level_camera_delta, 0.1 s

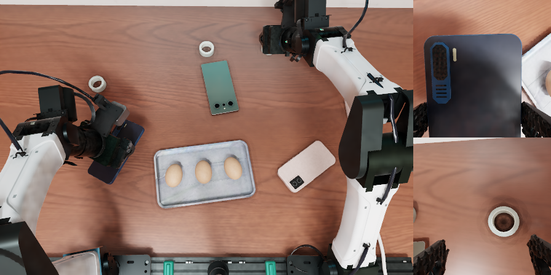R 186 689 515, -24 76 60, 97 17 17, 69. L -205 703 222, 34 90 25, 86 -19 -47, 75. Camera 785, 1 95 32, 100 -1 0

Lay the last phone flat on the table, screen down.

R510522518502503482499 L473527478504506518495
